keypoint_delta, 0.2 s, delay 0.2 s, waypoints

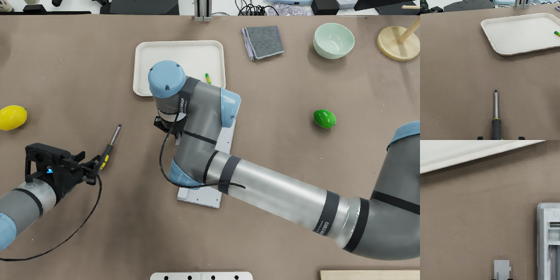R -84 774 317, 0 100 1, 98 0 -19, 15. L -313 695 217, 18 72 67, 97 0 -26, 41. Camera 789, 1 93 36, 100 -1 0

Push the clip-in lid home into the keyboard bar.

R502499501514500496484500501 L500499500504501499496501501
